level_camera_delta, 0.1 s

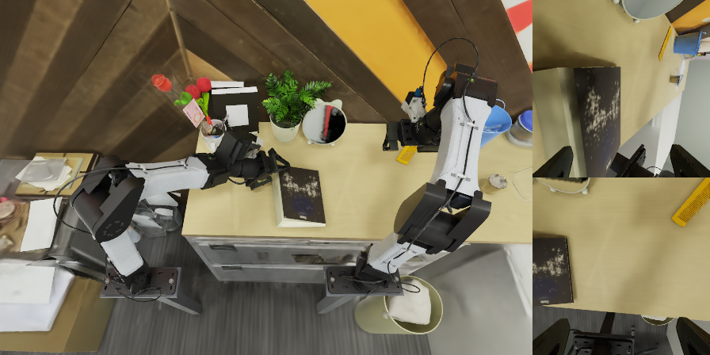R 348 629 445, -9 97 21, 100 9 1, 92. L 27 753 447, 79 58 23, 58 -81 7, 85. Camera 875, -1 87 49, 100 1 0

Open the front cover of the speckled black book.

R508490499503500497500 L504524487498506504501
